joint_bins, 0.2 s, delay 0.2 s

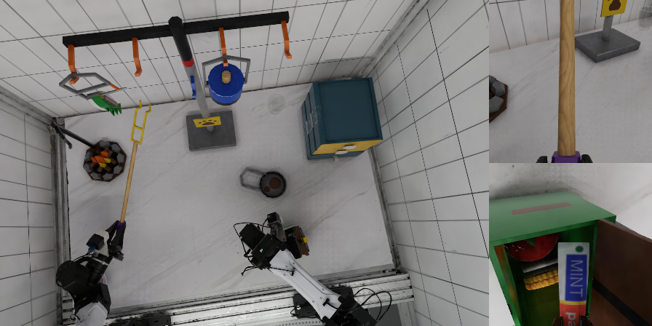R joints 40 94 63 -78 19 34, 194 -214 96, -2 -44 -90, 16 -89 43, 12. L joints 23 78 20 34 50 18, 336 305 135, 83 -49 -27, -50 -86 2, 20. Camera 283 -74 1164, 19 -3 -98, -14 -99 0

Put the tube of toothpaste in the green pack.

126 132 129 129 127 127 21 128 128 128 128 128 128 25
